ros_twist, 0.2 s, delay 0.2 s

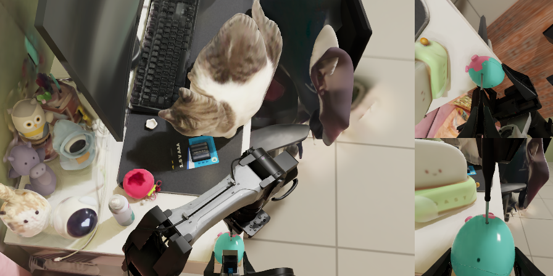R 154 -54 14, 94 -11 -32, -12 -99 0, 69. L 194 -68 111, -15 19 -97, -79 -61 0, 8. Camera -115 27 1219, 43 -5 -90, -11 -99 0

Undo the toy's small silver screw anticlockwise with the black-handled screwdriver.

right_twist: {linear: {x: 0.000, y: 0.000, z: 0.000}, angular: {x: 0.00, y: 0.00, z: 0.00}}
right_gripper: {position: 0.063}
left_twist: {linear: {x: 0.004, y: 0.001, z: 0.000}, angular: {x: 0.00, y: -0.01, z: -0.01}}
left_gripper: {position: 0.000}
